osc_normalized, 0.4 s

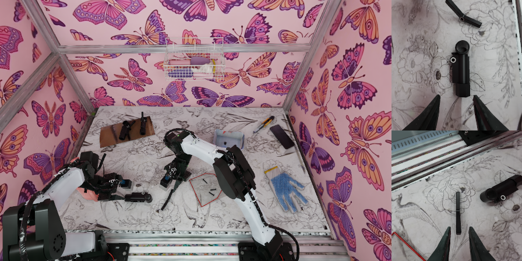R 229 55 69, -53 37 -76, 50 86 8, 26. L 214 250 66, 9 -52 -85, -99 3 -12, 51. Camera -116 -51 884, 62 0 -78, 0 -100 -1

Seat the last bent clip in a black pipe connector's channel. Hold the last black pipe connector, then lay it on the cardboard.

[0.002, 0.016, -0.100, -0.053, 0.040, -0.008, 0.43, -0.027, -0.016, -0.081, 0.012, 0.058, 0.001, -0.13]
